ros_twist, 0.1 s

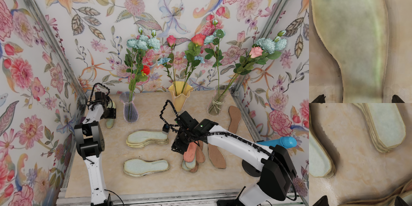R 276 -34 139, 20 36 -91, 88 -47 0, 72. L 555 372 29, 40 0 -92, 0 -100 0, 72. Camera -80 79 883, 65 -2 -76, -5 -100 -2

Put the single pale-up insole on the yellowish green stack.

right_twist: {linear: {x: 0.116, y: -0.255, z: 0.075}, angular: {x: -0.03, y: 0.00, z: -1.08}}
right_gripper: {position: 0.072}
left_twist: {linear: {x: 0.005, y: 0.001, z: 0.001}, angular: {x: -0.02, y: 0.01, z: -0.02}}
left_gripper: {position: 0.072}
